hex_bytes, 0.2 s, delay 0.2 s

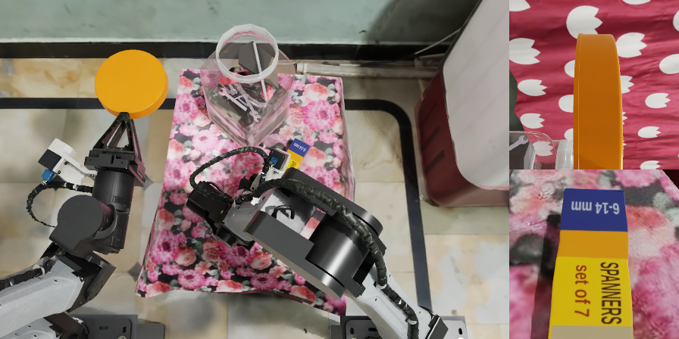R 39 893 271, 43 62 66, 87 -7 -49, 37. L -207 646 293, 8 -2 100, 1 -100 -2, 19. Camera 919, -1 95 32, 100 1 0

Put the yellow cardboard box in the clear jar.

A1491B6EA7CF824555B8B800800800800800800FFF
